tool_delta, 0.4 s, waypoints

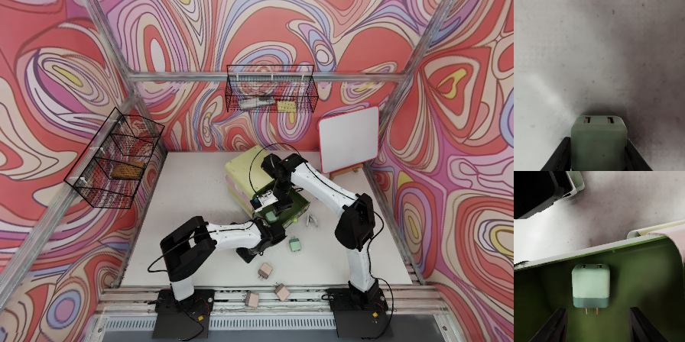R 66 734 421, -20 98 -10, -46 0 89, 51. L -43 863 305, -27 94 23, 66 1 75, 41. Camera 883, 0 77 64, 100 0 0

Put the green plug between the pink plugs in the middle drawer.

R488486456499498529499 L505500490499501504488
